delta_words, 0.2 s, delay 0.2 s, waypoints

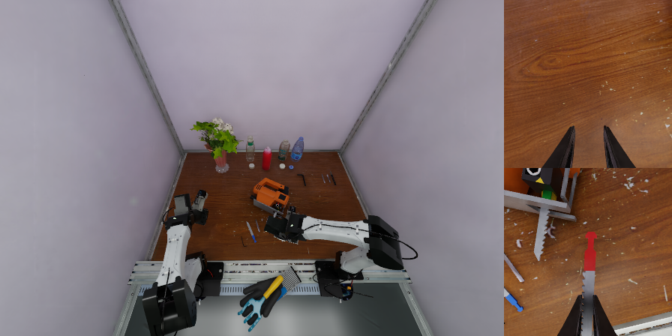R 162 814 267, 7 94 33, 96 3 -29, 11. L -233 783 353, 15 82 56, 97 0 -25, 29. Camera 895, 1 78 63, 100 -1 0

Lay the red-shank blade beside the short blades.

R right 104 up 7 away 83 ccw 12 tipright 2 close 11 L away 1 tipaway 0 open 1
